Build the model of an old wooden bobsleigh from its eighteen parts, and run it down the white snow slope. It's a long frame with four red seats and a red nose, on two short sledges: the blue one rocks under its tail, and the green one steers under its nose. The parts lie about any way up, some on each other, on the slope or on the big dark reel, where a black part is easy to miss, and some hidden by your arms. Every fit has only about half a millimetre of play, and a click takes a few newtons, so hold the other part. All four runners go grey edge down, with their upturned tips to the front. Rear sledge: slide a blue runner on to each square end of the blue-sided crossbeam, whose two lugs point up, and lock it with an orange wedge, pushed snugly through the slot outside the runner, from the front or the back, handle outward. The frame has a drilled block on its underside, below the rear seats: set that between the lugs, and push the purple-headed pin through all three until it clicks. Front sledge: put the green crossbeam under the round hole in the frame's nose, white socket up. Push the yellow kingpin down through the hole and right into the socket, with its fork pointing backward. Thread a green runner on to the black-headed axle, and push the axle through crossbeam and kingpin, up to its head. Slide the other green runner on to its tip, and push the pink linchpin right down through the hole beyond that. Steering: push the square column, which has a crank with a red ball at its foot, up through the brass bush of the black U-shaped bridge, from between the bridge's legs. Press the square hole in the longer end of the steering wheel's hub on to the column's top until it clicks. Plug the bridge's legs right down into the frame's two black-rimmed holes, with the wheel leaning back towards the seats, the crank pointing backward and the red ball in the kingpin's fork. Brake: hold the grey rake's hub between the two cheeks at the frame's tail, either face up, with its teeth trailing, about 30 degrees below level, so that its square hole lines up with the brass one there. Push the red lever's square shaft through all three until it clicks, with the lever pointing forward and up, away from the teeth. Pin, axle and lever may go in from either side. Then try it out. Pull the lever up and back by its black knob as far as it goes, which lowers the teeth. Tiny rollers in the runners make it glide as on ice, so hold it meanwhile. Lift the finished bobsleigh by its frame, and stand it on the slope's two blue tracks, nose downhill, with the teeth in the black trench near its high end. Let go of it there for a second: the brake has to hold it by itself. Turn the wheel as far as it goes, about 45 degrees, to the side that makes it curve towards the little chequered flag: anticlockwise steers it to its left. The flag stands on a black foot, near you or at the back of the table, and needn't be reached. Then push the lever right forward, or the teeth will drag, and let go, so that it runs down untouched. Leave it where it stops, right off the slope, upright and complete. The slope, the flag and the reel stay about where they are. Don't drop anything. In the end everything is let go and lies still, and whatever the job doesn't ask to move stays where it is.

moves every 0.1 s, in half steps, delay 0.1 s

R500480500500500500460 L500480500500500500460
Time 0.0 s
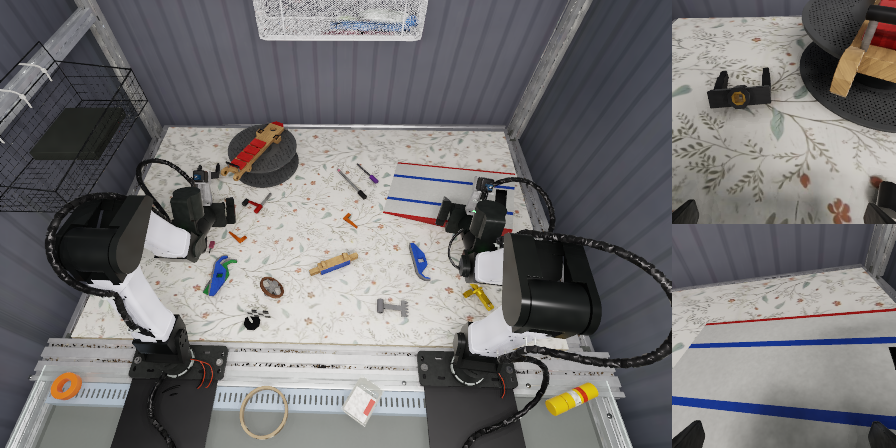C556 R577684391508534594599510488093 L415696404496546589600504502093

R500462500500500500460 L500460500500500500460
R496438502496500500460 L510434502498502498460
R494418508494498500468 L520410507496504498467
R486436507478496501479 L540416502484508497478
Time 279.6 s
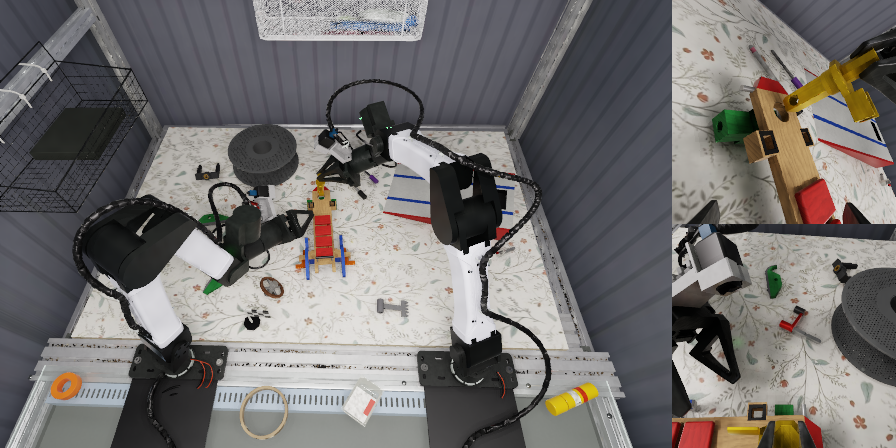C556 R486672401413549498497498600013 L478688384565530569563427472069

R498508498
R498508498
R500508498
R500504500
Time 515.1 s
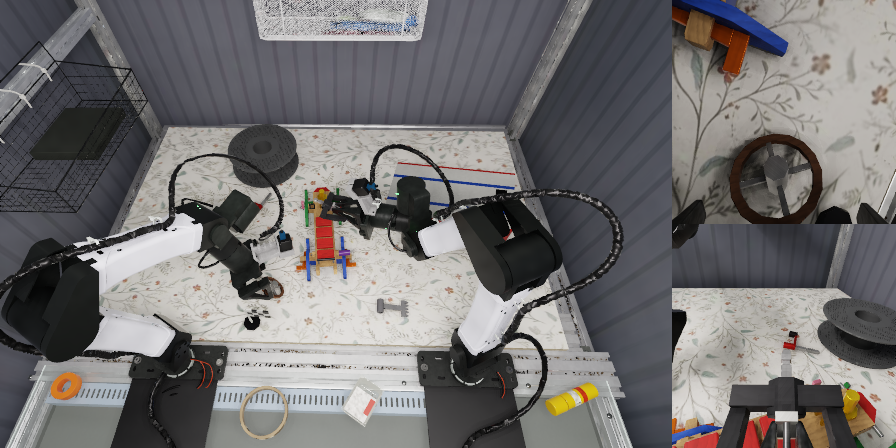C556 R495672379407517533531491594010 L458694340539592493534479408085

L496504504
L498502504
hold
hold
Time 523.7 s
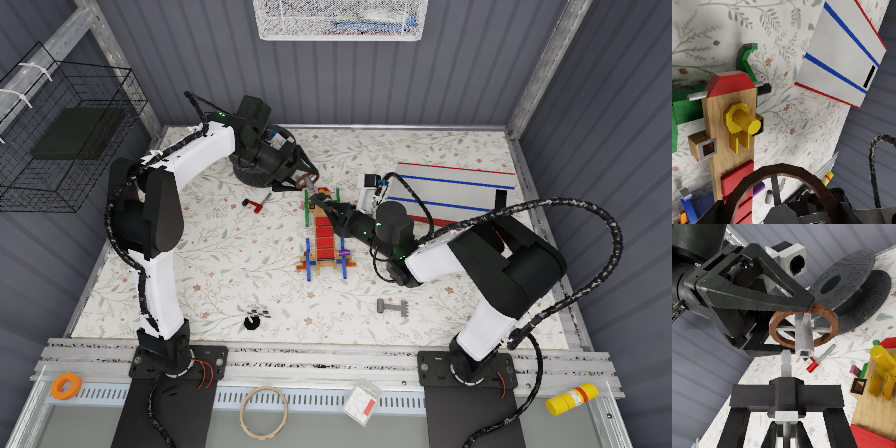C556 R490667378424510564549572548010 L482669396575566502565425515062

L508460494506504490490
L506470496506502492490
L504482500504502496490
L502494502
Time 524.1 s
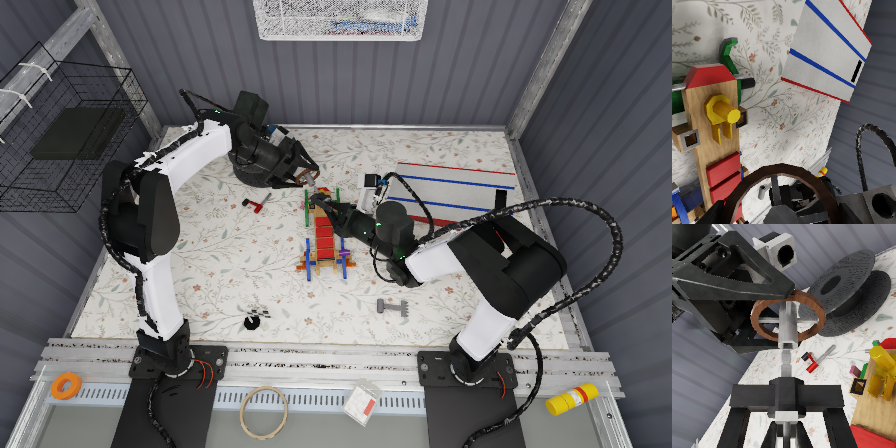C556 R490667378424510564549572548010 L483664395578563503562422512062

hold
hold
hold
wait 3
L500506502
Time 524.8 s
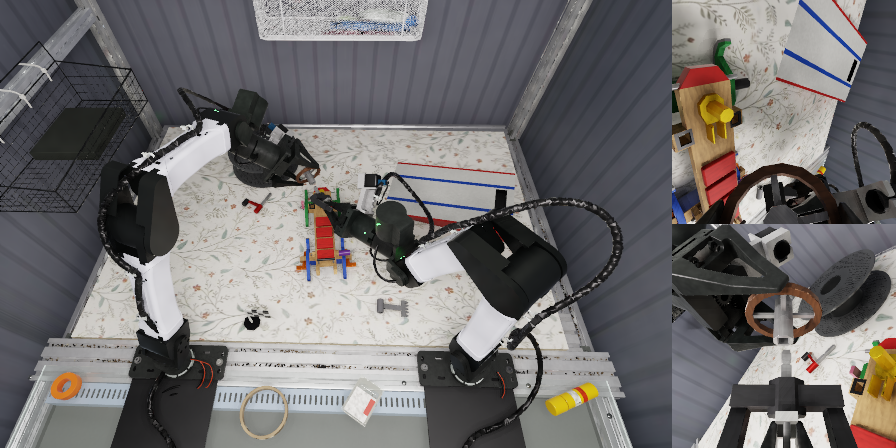C556 R490667378424510564549572548010 L483663395578562503561422511062

L500506500
L500506500
L500508500
L502508500
L502508498
L504508496
L504508494
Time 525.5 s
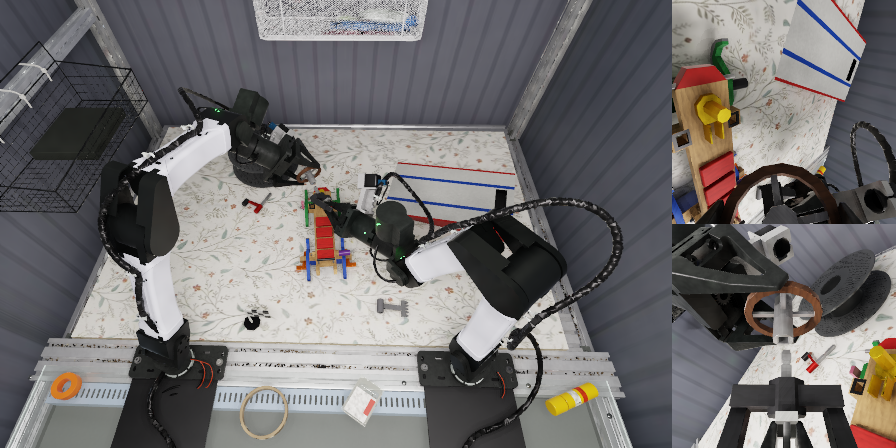C556 R490667378424510564549572548010 L483663395578562503561422511062

L504510494
L500510494
L498510496
L496510498
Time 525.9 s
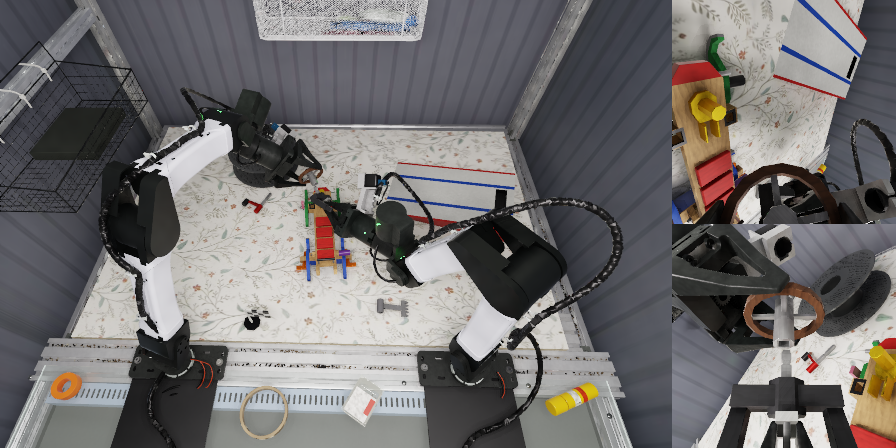C556 R490667378424510564549572548010 L484663395578562502561422510062

L496510498
L496510498
L496506498
hold
L498496502
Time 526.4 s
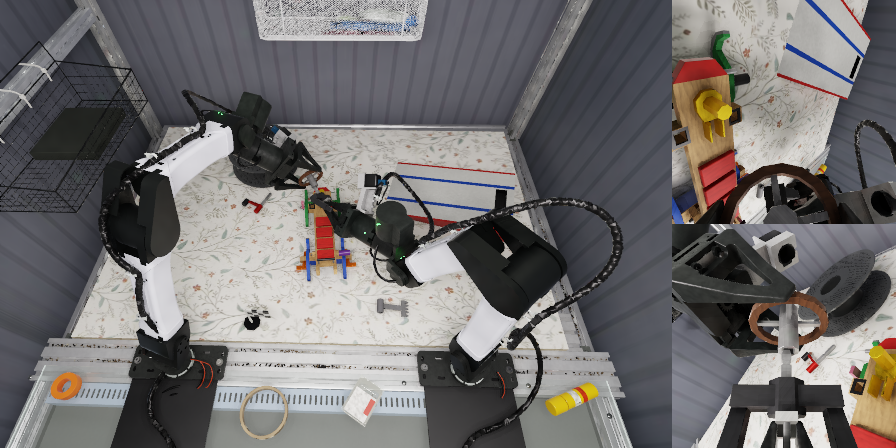C556 R490667378424510564550572548010 L484664394578562501562422511062

L498496502
L498494500
L498496500
L498494498
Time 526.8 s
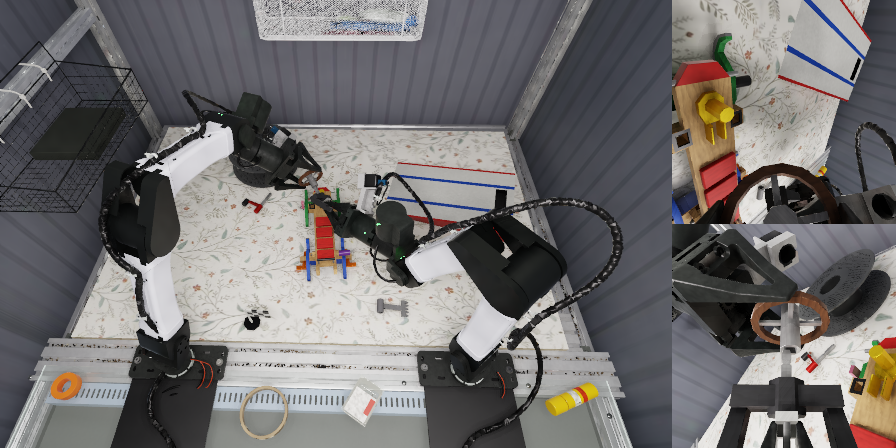C556 R490667378424510564550572548010 L484665394578563502562422512062

L498494498
L498494498
hold
hold
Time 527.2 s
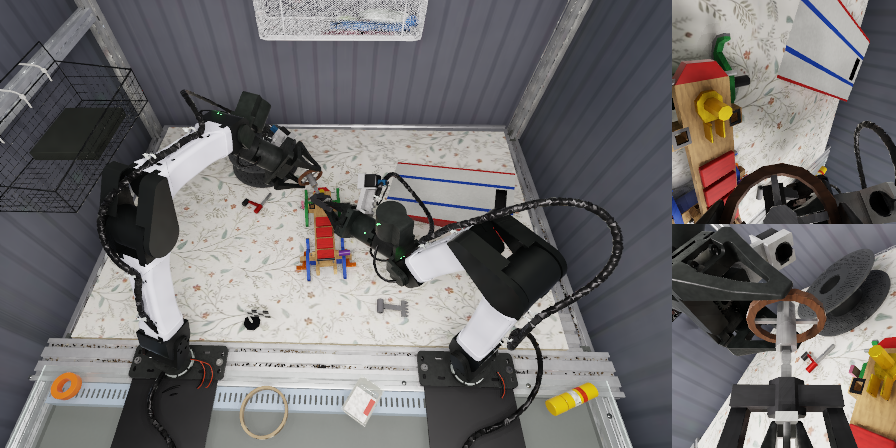C556 R490667378424510564550572548010 L484664394578562503562422511062

hold
hold
hold
hold
hold
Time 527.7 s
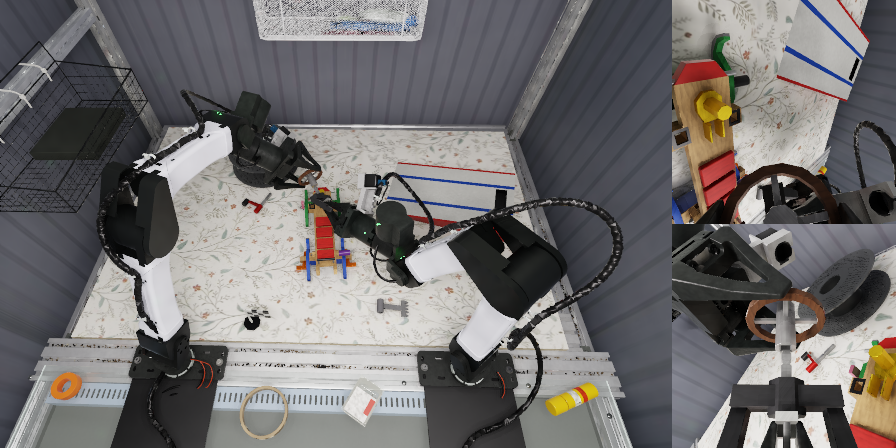C556 R490667378424510564550572548010 L484664394578562503562422511062

hold
hold
hold
hold
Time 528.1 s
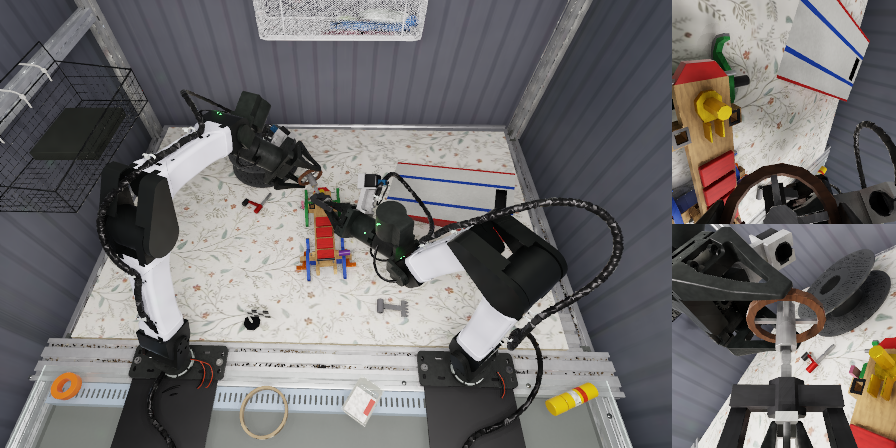C556 R491667378424510564550572548010 L484664394578562503562422511062

hold
hold
L498502502500498500490
L494504502
L494502502
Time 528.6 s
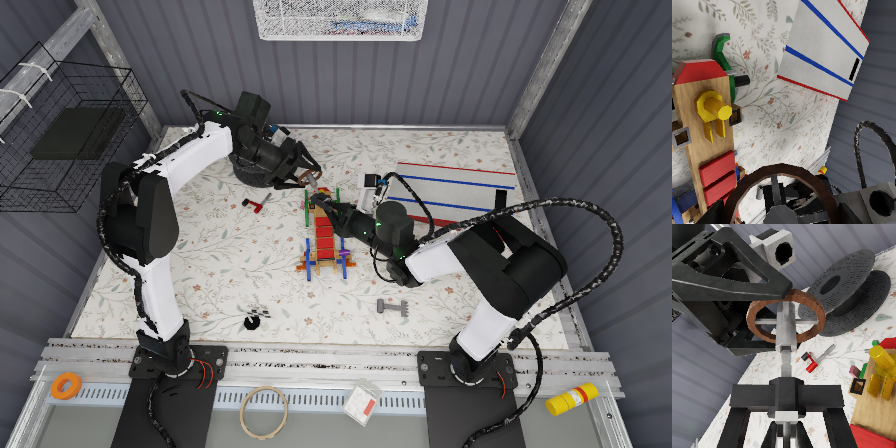C556 R491667378424510564550572548010 L484664394578563502562422511062

L498498504
L500496504
L500496504
L500496504
L500496504
L500496504
L500496504
L500496504
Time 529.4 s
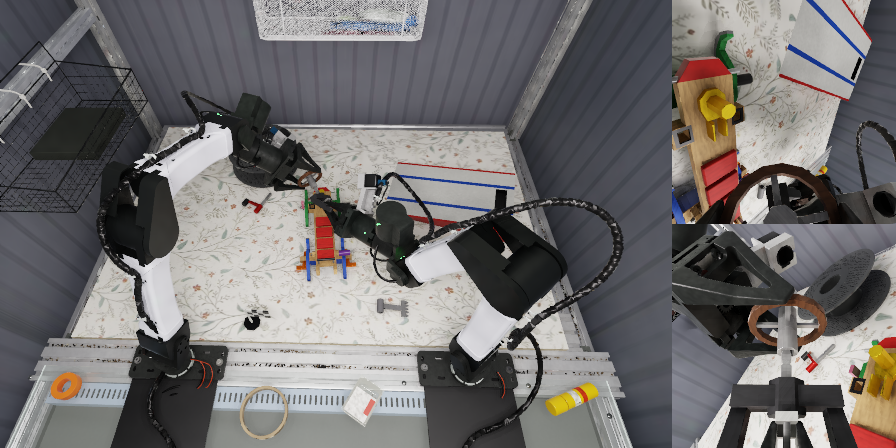C556 R490667378424510564550572548010 L484665394578563502562422512062

L500496502
hold
hold
hold
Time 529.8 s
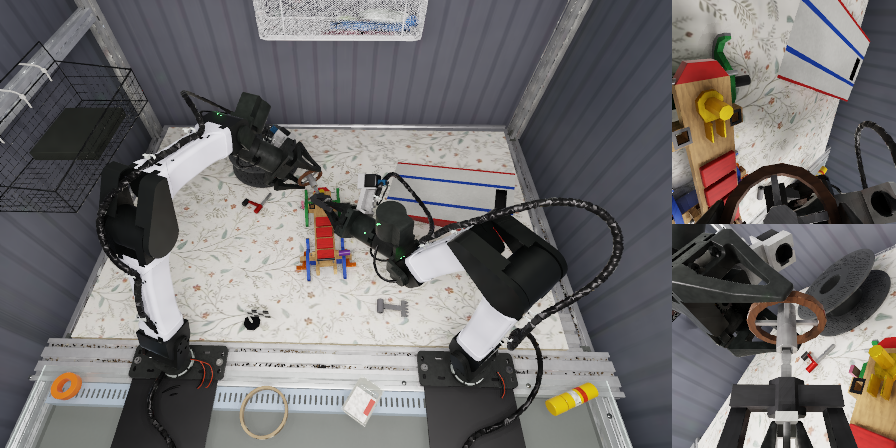C556 R490667378424510564550572548010 L484664394578562503562422511062

hold
hold
hold
hold
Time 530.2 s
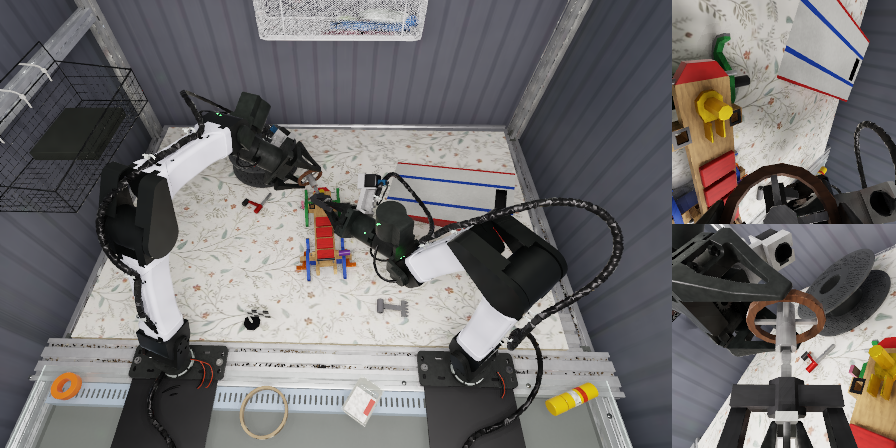C556 R490667378424510564550572548010 L484664394578562503562422511062

hold
hold
hold
hold
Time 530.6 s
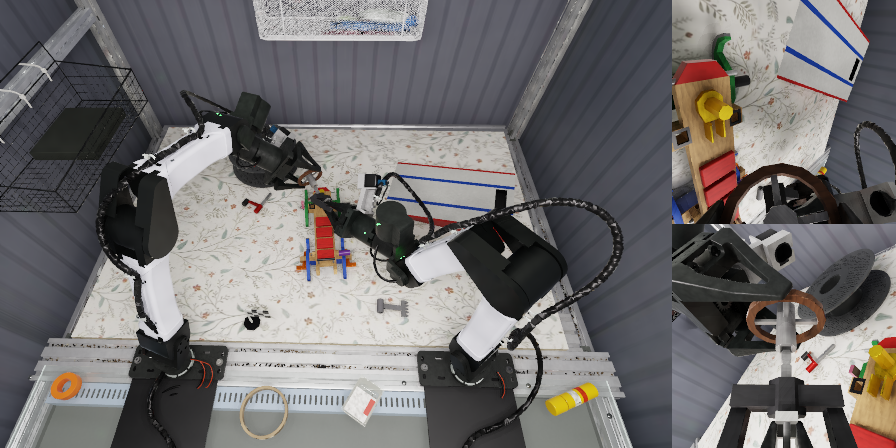C556 R490667378424510564550572548010 L484664394578562503562422511062

L498502500
L498504500
L502504496
L506504492
L506502494
L506498496
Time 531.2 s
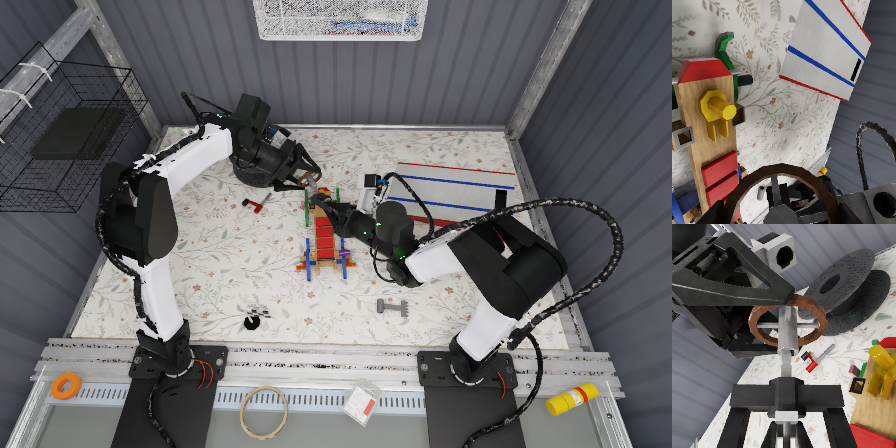C556 R490668378424510564550572548010 L484665394578563503562422512062

L506498494
L506500492
L506500492
L506500492
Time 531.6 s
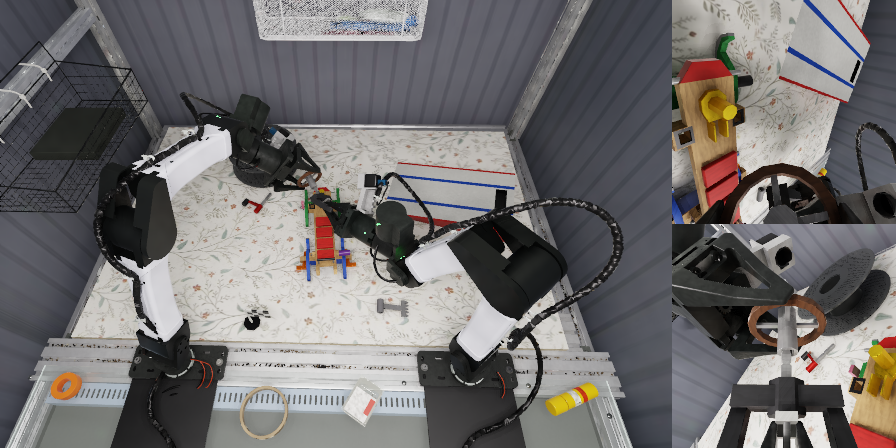C556 R490668378424510564550572548010 L484665394578562504562422512062

L506500492
L508500492
L508500494
L508500494
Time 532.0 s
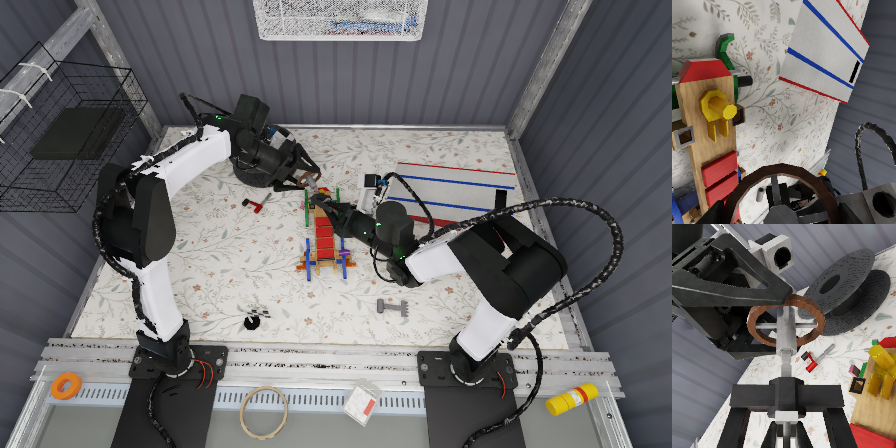C556 R490668378424510564550572548010 L484665394578562504562422512062

L506500494
L504500494
hold
hold
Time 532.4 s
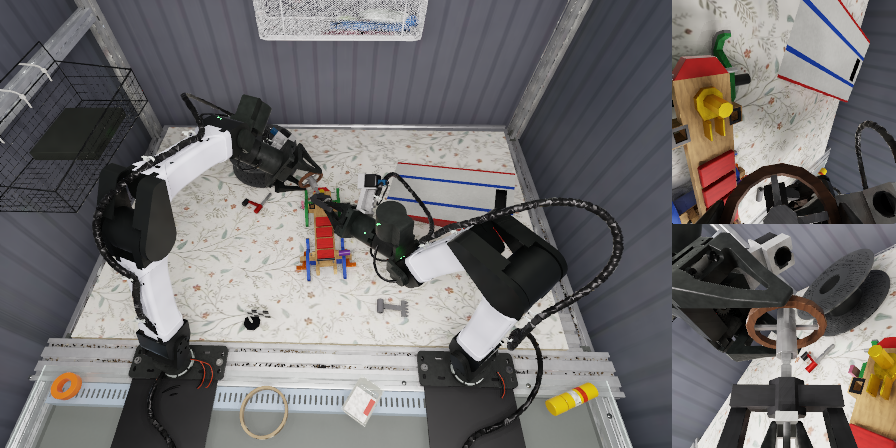C556 R491668378424510564550572548010 L484665393578562504562422512062

hold
L502502494
L504504490
L505504488
L508504490
L508504492
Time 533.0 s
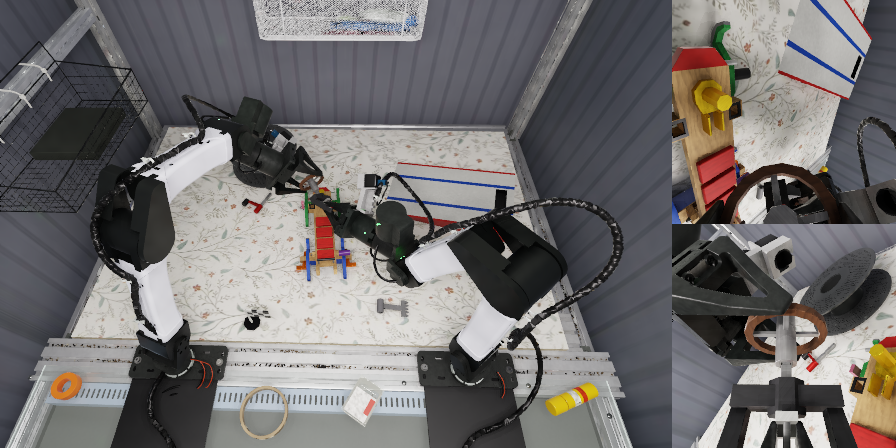C556 R490667377423510564549572548010 L485665391578563503562422512062

L508504492
R500500502 L508504490
L509506488
L511506485
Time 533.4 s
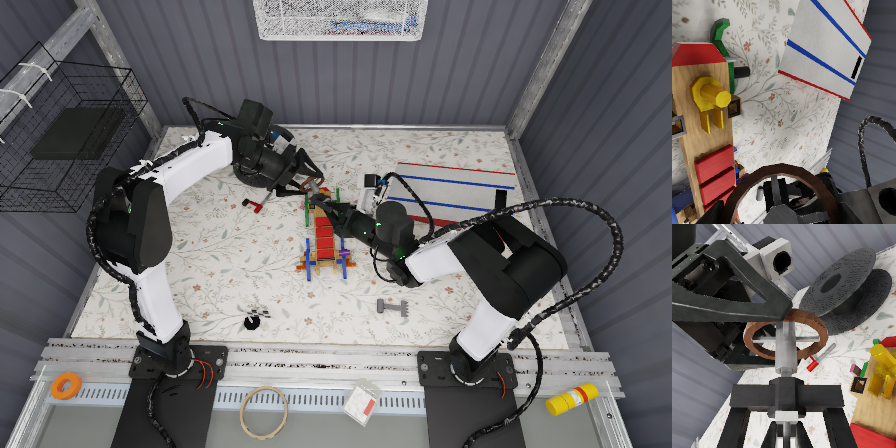C556 R490667377423510564549572548010 L485665390578563505562422511062

L511506483
L510504490
L506504494
L506504494
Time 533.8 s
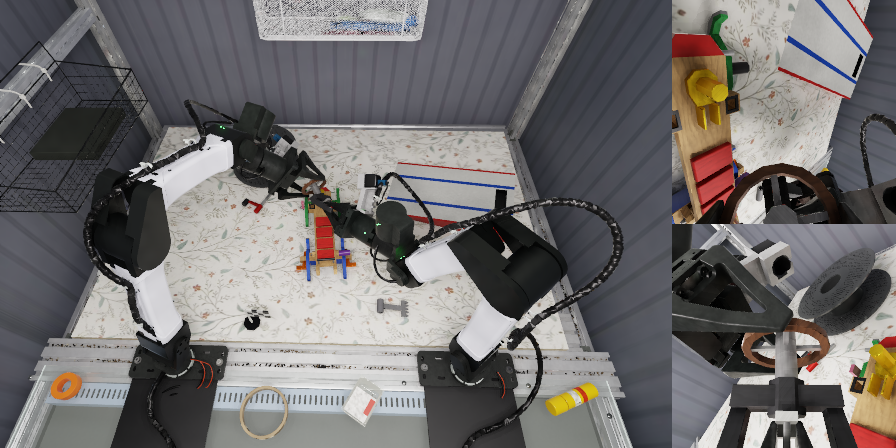C556 R490668377424510564550572548010 L486666389578563505562422511062

L506504494
L506502494
L506504494
L506502494
L506502494
L504502494
L504502494
L504502494
L504502494
L504502494
L504502494
L504502494
L504502494
L504502494
L504502496
L498502500
L494500504
L494500506
L492498508
L492498508
L494498508
L494498508
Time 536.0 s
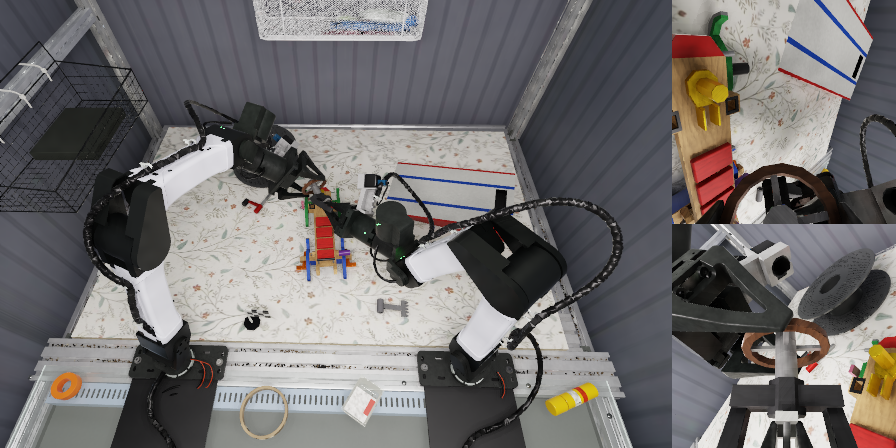C556 R490668377424510564550572548010 L486666389578563505562422511062

L494500508
L494500508
L494500508
L494500508
L494498508
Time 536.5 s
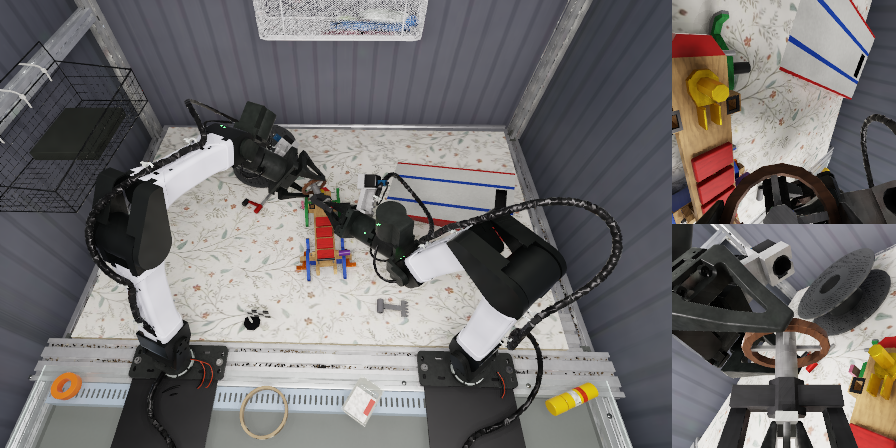C556 R490668378424510564550572548010 L486666389577563504563423512062

L494496508
L494496506
L494498506
L494498506
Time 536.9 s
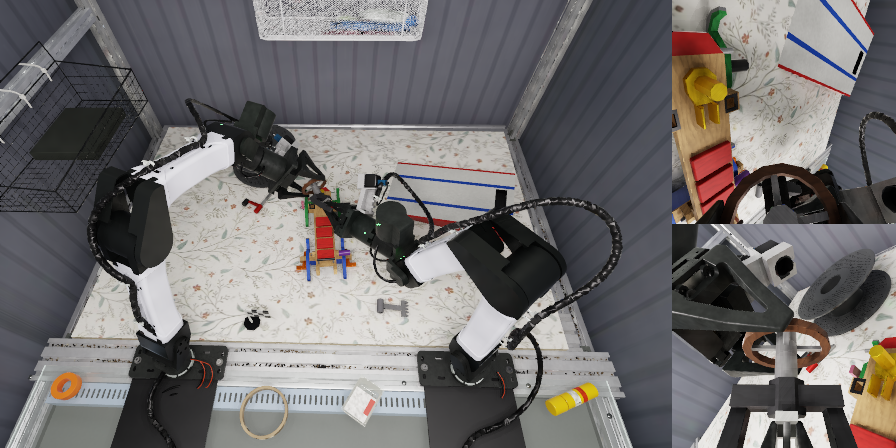C556 R490667378424510564549572548010 L486666389578562503562422512062

L496500506
L498498504
L498500504
L498500504
L498500504
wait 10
L502500498
L506500496
L506500496
hold
hold
hold
R500502498500500500514
R500502498500500500506
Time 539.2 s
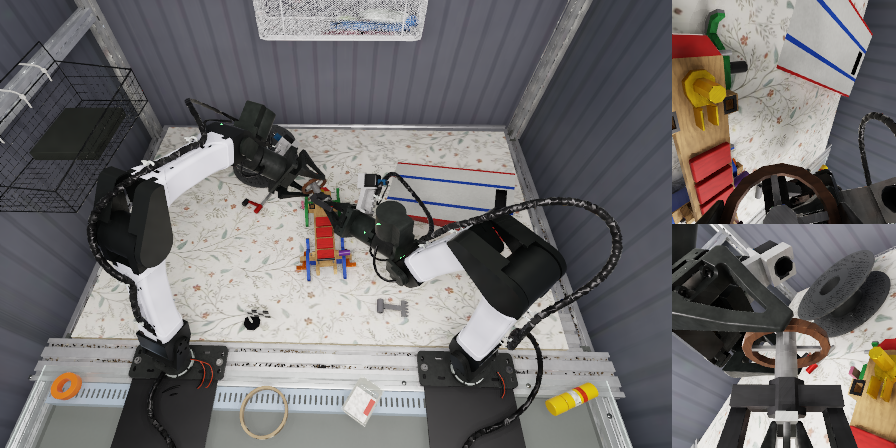C556 R490667378424510564550572548011 L486666389578562503562422511062

hold
hold
R500502496 L502494500
R500502496 L502494500
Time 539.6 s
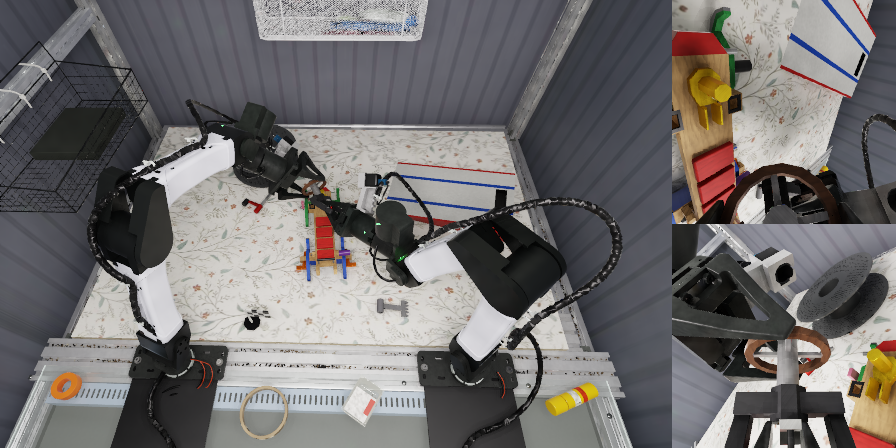C556 R491667378425509565550572548016 L486667389578563503562423513062

R500502496 L500494500
R500502496 L500494500
R500502496 L500494500
R502502498 L500496500
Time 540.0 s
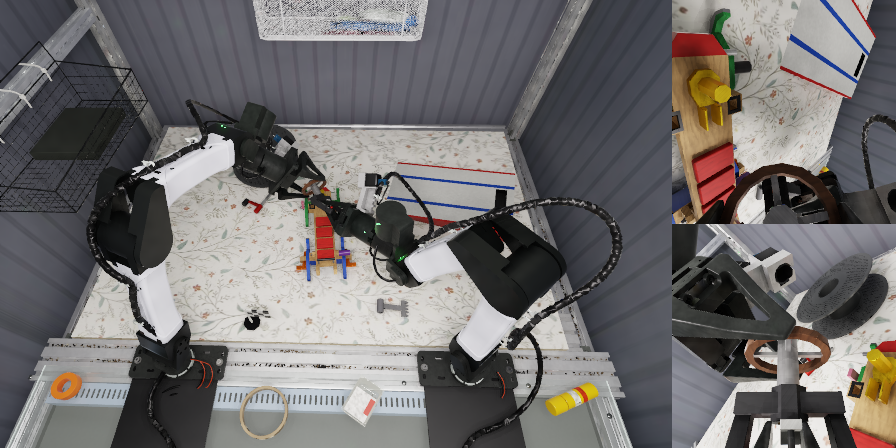C556 R491667378425509565550572548016 L486666389578563503562423512062

R502504498
R502504498
R500504496
R500504496
R500504496
R502504498
R502504498
R502504498
hold
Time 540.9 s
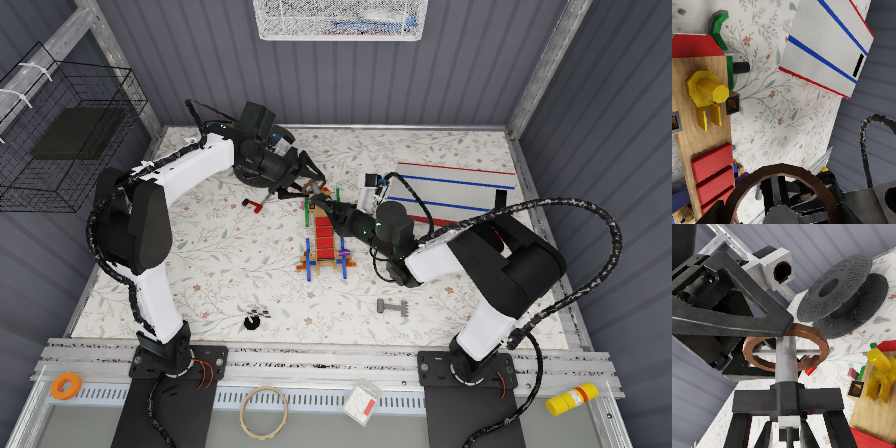C556 R491667378425509565550572548016 L486666389578563504562422512062

hold
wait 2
R510498490
R519496481500498500500
R531494471
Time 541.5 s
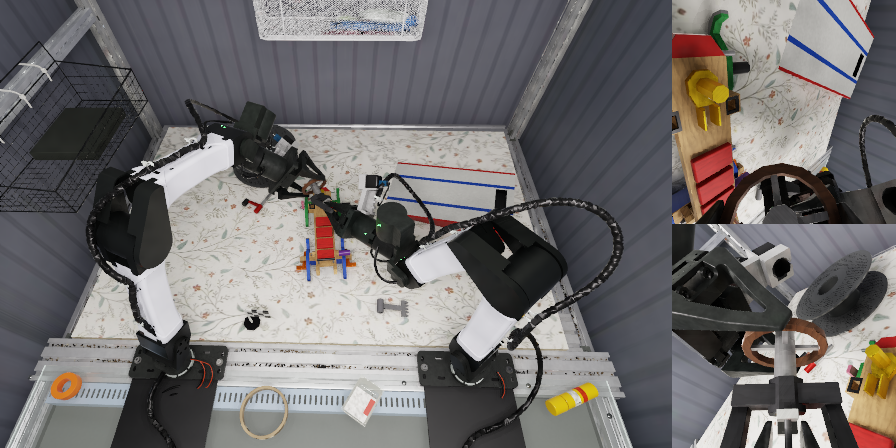C556 R491668377424510565550572548016 L486666389578563504562422512062

R539492468
R545490468 L500488498500502500490
R547486466496500496500 L502478498
R540488490493504486500 L502466500512510499490
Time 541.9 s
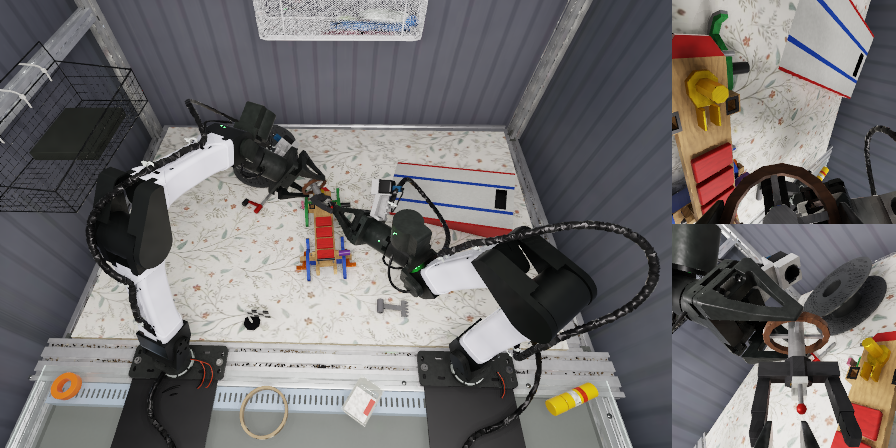C556 R498663371424506564548572550016 L486666389578563504562422512062

R533500513489508478500 L504454502524518499490
R527526531485512469500 L506456502536524498490
R526538539482514465500 L506464500540528498490
R530540539484514463500 L506474500544530500490
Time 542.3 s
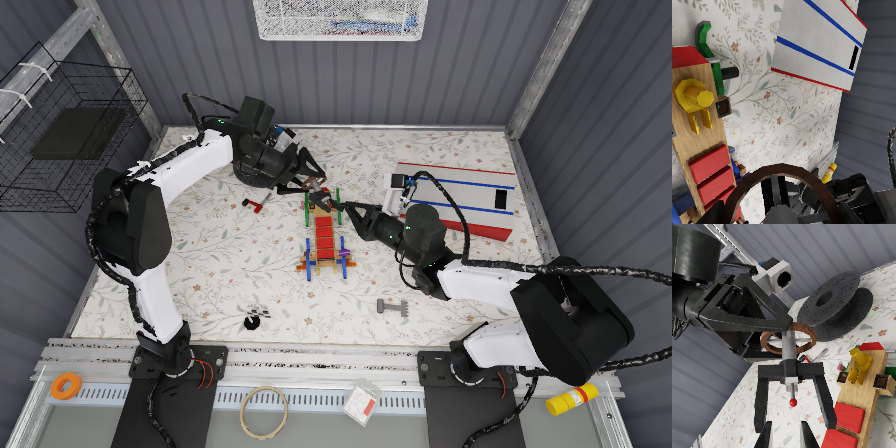C556 R503659372427511567554569548016 L487662389578562504562422498062

R536536536486514463500 L508480500546532500490
R540532534486514463500 L508482502548532500490
R541530532486514465500 L508484504550532500490
R543528528486512465500 L508486506550532500490
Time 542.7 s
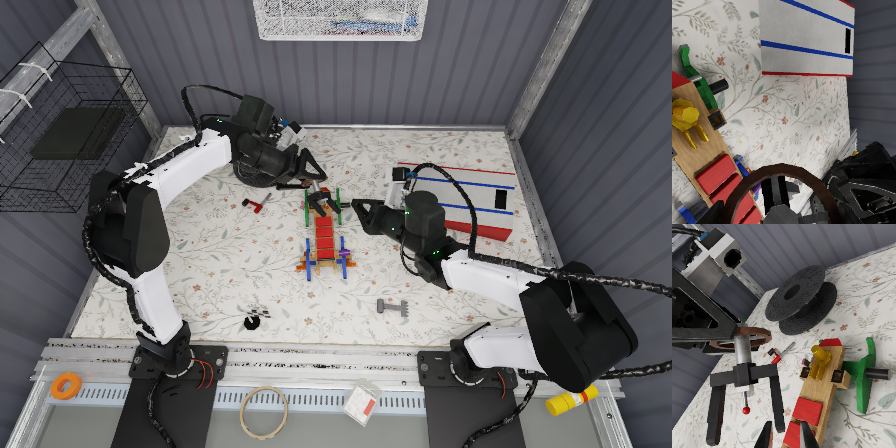C556 R508663376433525570566562541016 L487660389579561505560425473062

R545530526486512465500 L508492506550532500490
R547528520486510465500 L508496504550530500490
R547524518486510465500 L508498504550530500490
R549522514486510465500 L508494504552530500490
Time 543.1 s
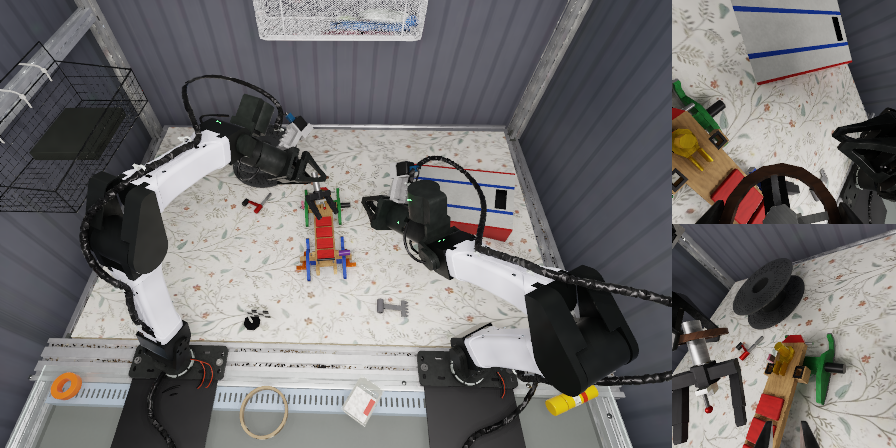C556 R514666379440536572576555535016 L488660389580560506555432451062

R550520510484508465500 L508492508554530500490
R552522506484508465500 L508492508554530502490
R554522502482508465500 L508494508554530502490
R554522498482506467500 L508494508554530502490
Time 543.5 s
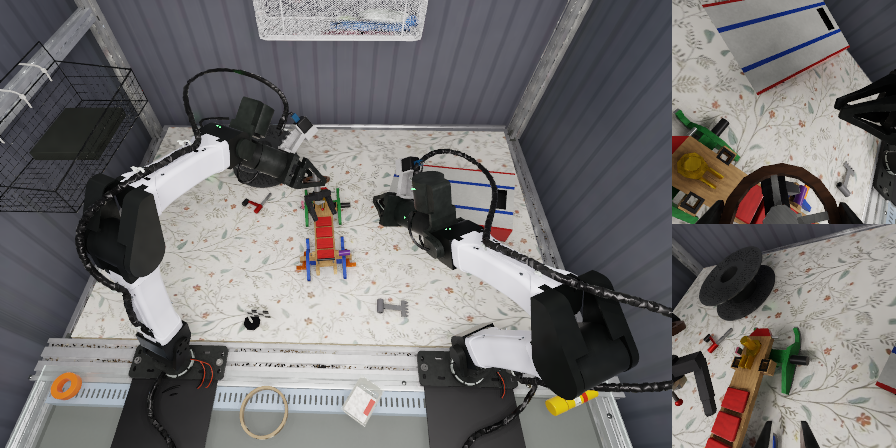C556 R522668381451549572585543529016 L488660389581558508545448427062

R556520495480506467500 L506496508552530502490
R558516491480504467500 L506496508554528502490
R555514487480502467500 L508496508554528502490
R555514481479502469500 L508494508554528502490
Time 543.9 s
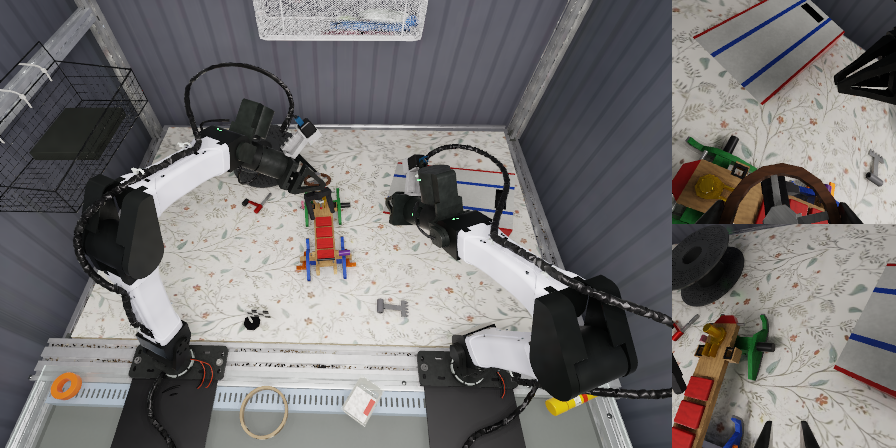C556 R528670381459559570591534525016 L489660389581557509535464413062

R555514475477502469500 L508492510554528502490
R557512471477502469500 L508492510556528503490
R557510469477500469500 L506494508554528504490
R558510465475500469500 L508494508556528503490
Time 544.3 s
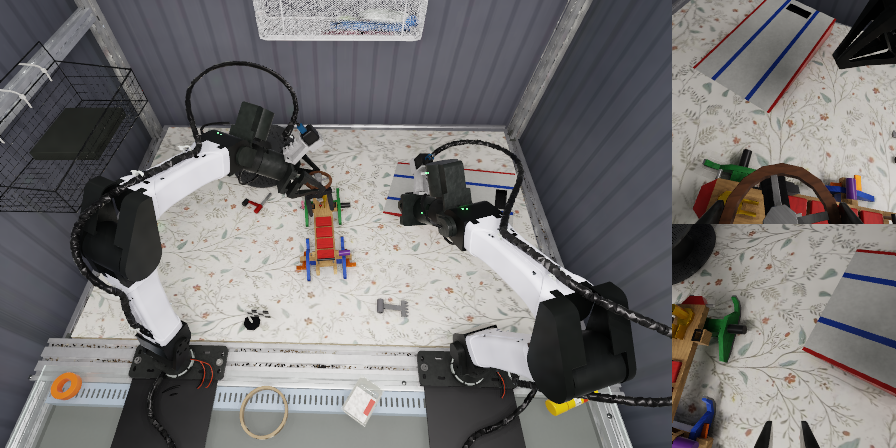C556 R537671379469569565595522522016 L490660388583555511520489403062

R556510461473498471500 L506494508556526503490
R556508455471498471500 L506494508556526503490
R556508451471498471500 L506492510556526503490
R554504446471496473500 L507492512556524503490
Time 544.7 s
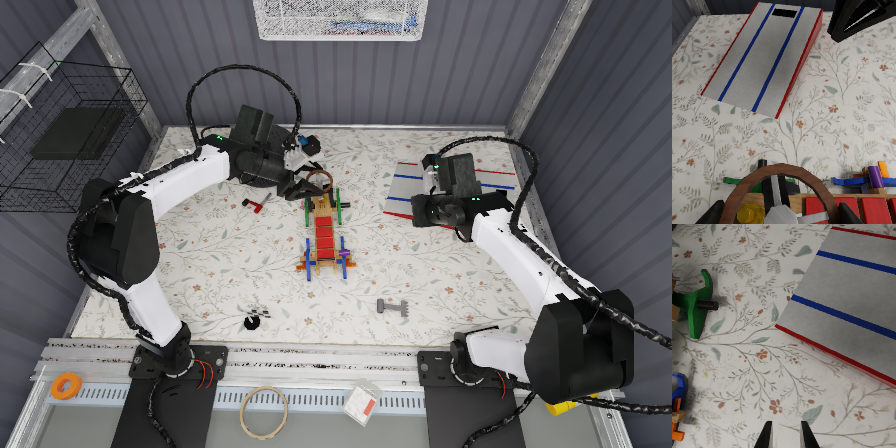C556 R543671376476577559597514520016 L490660388583554512507510401062

R553504444469496473500 L506494510554524504490
R550502444469496477500 L506494510550522504490
R546502444471496479500 L506494510548520504490
R534504450475496483500 L506506510536514502490
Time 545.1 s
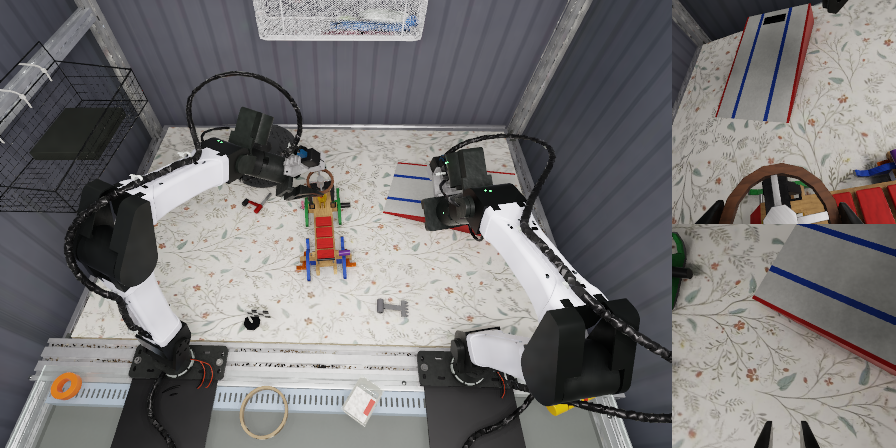C556 R550670371484584551598506521016 L491660388584552513494533406062

R522506461479498487500 L504516510526508503490
R515504471484498491500 L505522512518504501490
R513502477486500493500 L505520514514500501490
R511500481488500495500 L505516514510498500490
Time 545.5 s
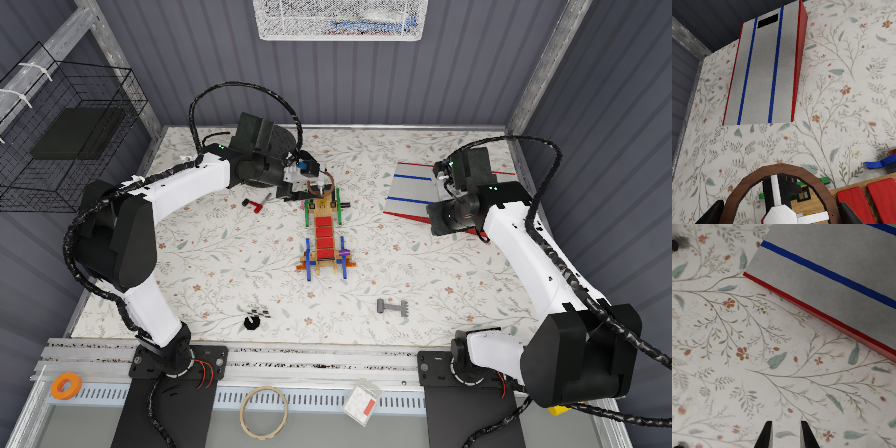C556 R554670367488588545597502523016 L491662387585551514487545412062

R511498483490502494500 L505518514508498500490
R509500486490502496500 L505518514506498500490
R509500486490502496500 L505520514
R507498486492502496500 L505518514
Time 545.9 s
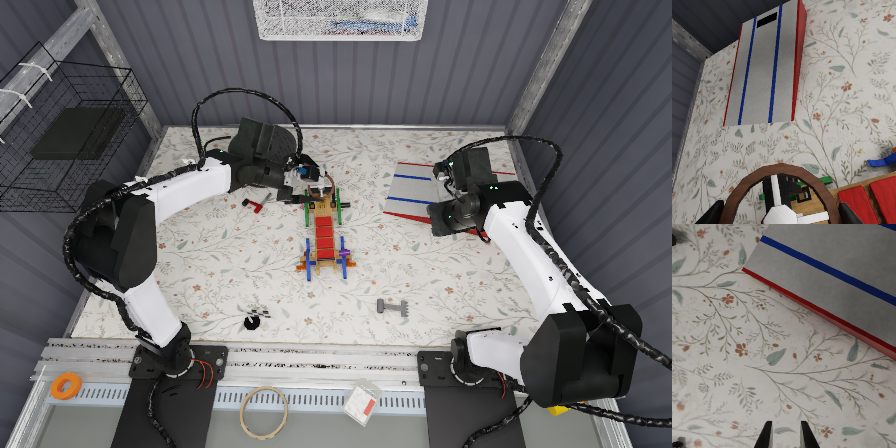C556 R554670366488589545597501523016 L491664387585550514486548413062

R507498488492502496500 L503518514
R508500490492502496500 L503516512
R506504490494500498500 L503516512
R504506492494500498500 L503514512
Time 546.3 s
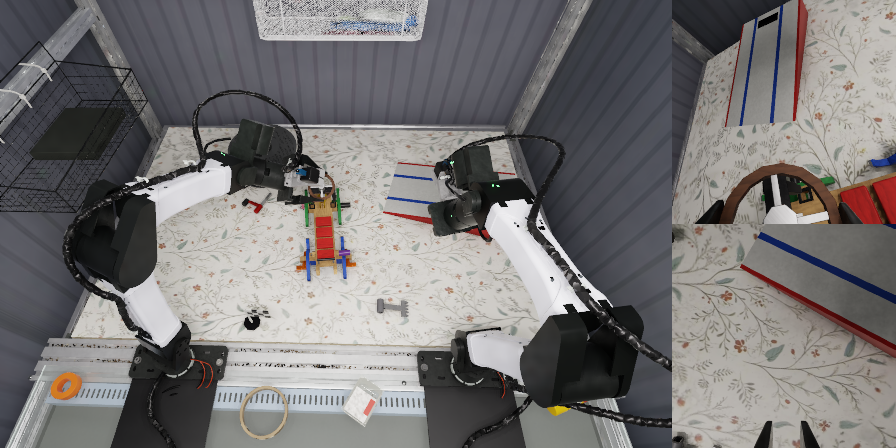C556 R555669365490590543597501522016 L491664387585550515486549414062

R502508496 L503514512
R500506498 L503514512
R498502502 L503514512
L502514510
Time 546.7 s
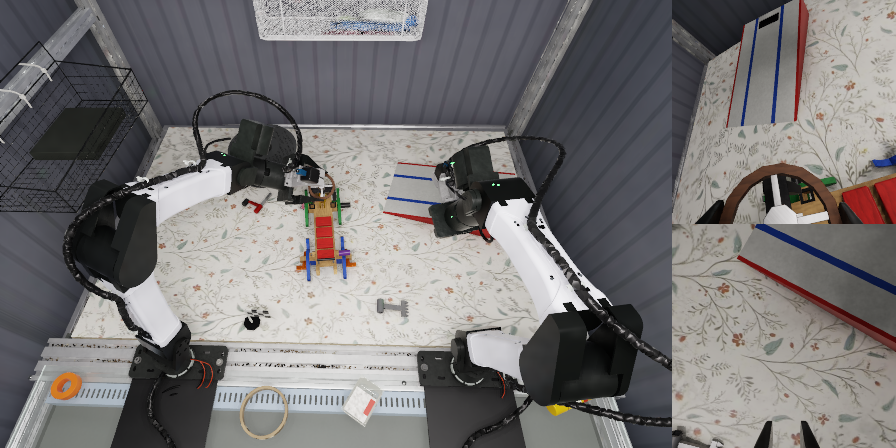C556 R555670364490591541598501522016 L491664388586549515487550414062

L502512506
L500504504
hold
hold
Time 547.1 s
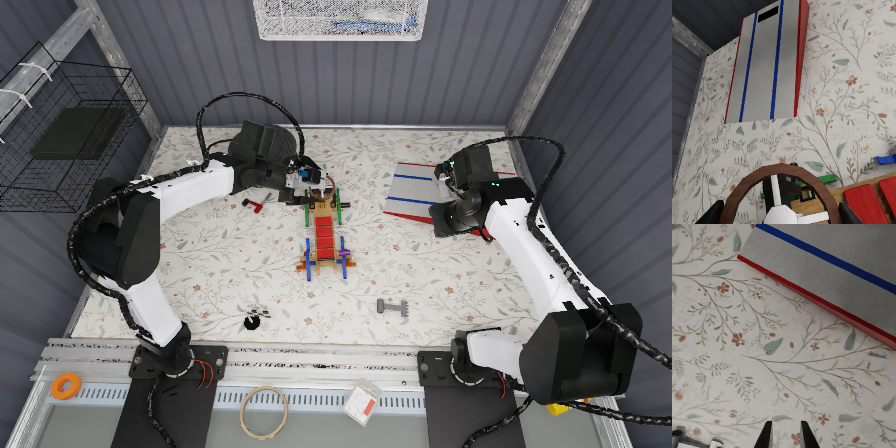C556 R555670364490591541598501522016 L491666389585551516487549414062

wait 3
L500502498498500502490
L498508494
L498510492496500504490
L498512492
L498514492
L498516492
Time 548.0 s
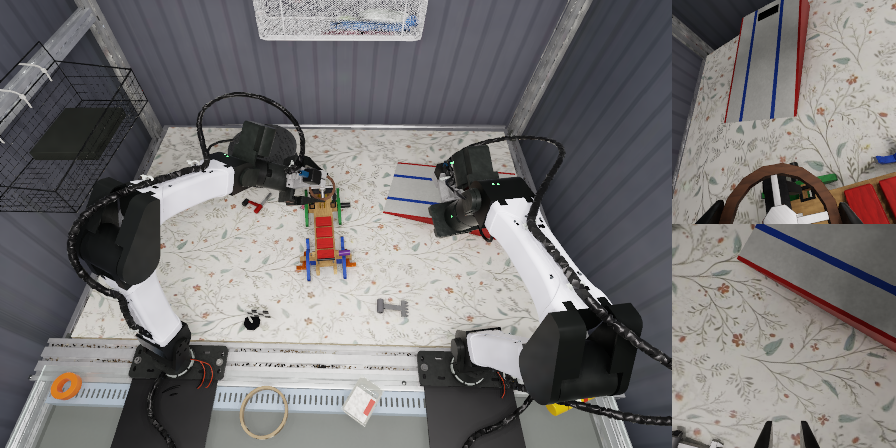C556 R555670364490591541598501522016 L491667389585551516487549414062

L498520492
L498520492
L498518492
L498516494
L498514494
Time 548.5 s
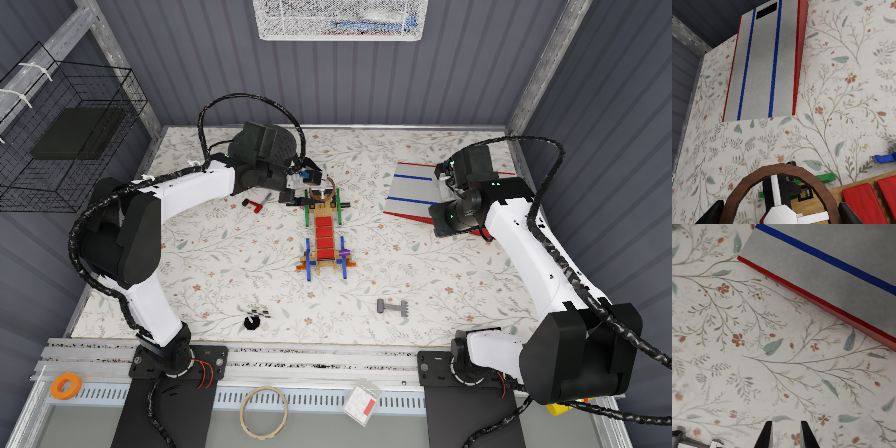C556 R555670364490591541598501522016 L491668389584551516486549414062

L498512494
L498508496
hold
hold
